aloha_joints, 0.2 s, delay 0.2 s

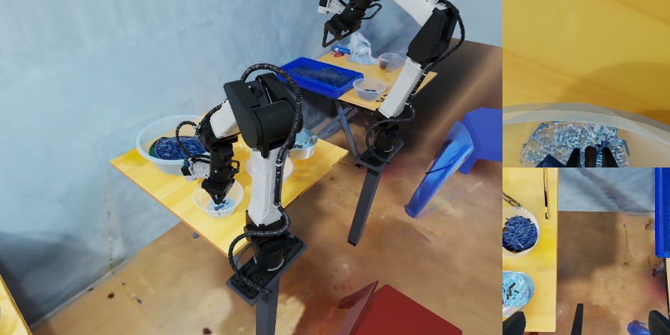R joints -12 76 99 -84 -7 -12, 274 -350 328, 50 1 -87, 2 -100 0, 94. L joints -18 89 44 -41 -4 -40, 243 242 23, 10 4 -99, 37 -93 0, 16. Camera -280 681 676, 52 -58 -62, -74 -67 0
[-0.321, 1.551, 0.771, -0.707, -0.075, -0.691, 0.17, -0.218, 1.332, 1.731, -1.463, -0.114, -0.206, 1.00]

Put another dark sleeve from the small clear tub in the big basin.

[-0.322, 1.544, 0.767, -0.717, -0.073, -0.691, 0.00, -0.218, 1.332, 1.731, -1.463, -0.114, -0.206, 1.00]
